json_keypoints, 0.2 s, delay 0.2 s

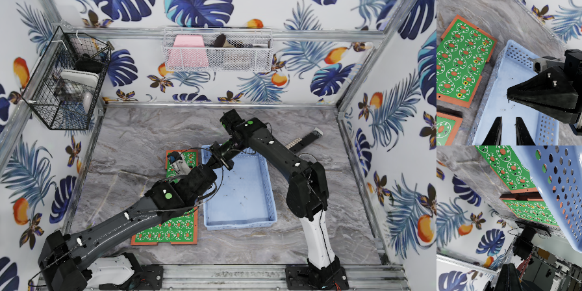R 320 71 179, -34 75 -57, -58 -65 -50, 2. L 274 90 214, 72 -14 -68, 31 -81 50, 16. Camera -110 43 981, 55 -2 -84, 0 -100 2
{"right": {"points": [361.0, -18.5, 247.3, 326.6, 78.4, 184.4, 313.8, 64.1, 173.2]}, "left": {"points": [187.6, 106.5, 295.5, 279.3, 75.2, 222.5, 268.3, 104.0, 204.9]}}

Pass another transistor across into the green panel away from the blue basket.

{"right": {"points": [361.6, -18.6, 254.9, 327.7, 78.6, 192.3, 316.4, 65.8, 181.9]}, "left": {"points": [190.9, 105.9, 294.1, 283.7, 75.6, 222.1, 272.4, 105.0, 204.3]}}
